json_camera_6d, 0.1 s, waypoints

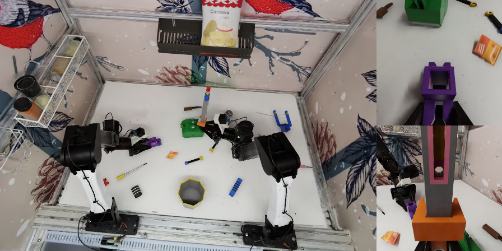R 64 1 946, -95 -29 14, 32 -80 50, 16. L -193 90 1026, 83 7 56, 26 82 -50, 30. Camera 935, 1 -53 -85
{"right": {"position": [0.064, 0.001, 0.946], "rotation": [0.031, -0.517, -0.856, 0.324, -0.805, 0.498], "gripper": 0.016}, "left": {"position": [-0.193, 0.090, 1.026], "rotation": [0.496, -0.562, -0.662, 0.264, 0.824, -0.502], "gripper": 0.030}}

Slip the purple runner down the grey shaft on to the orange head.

{"right": {"position": [0.052, -0.001, 0.961], "rotation": [0.025, -0.519, -0.855, 0.346, -0.798, 0.494], "gripper": 0.000}, "left": {"position": [-0.194, 0.091, 1.025], "rotation": [0.495, -0.570, -0.656, 0.265, 0.818, -0.511], "gripper": 0.000}}
